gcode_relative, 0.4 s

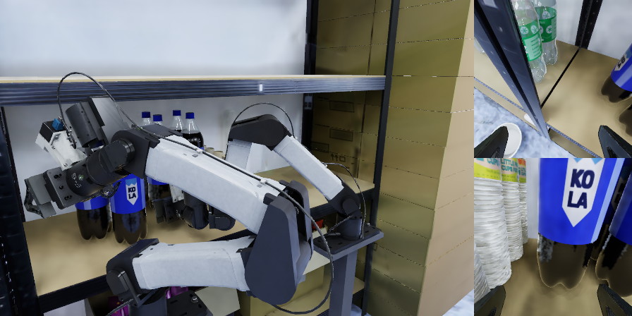R 401 60 62, 100 4 -3, 5 -99 10, 91. L 171 370 217, 76 44 -47, 50 -87 -1, 92. Camera -472 413 437, 79 -55 -26, -57 -82 0

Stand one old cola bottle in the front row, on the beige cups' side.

T1 G91 G1 X-85.2 Y29.4 Z31.7 A-0.2 B-0.4 C4.7 S92.2
T2 G91 G1 X0.0 Y0.0 Z0.0 A0.0 B0.0 C0.0 S92.2
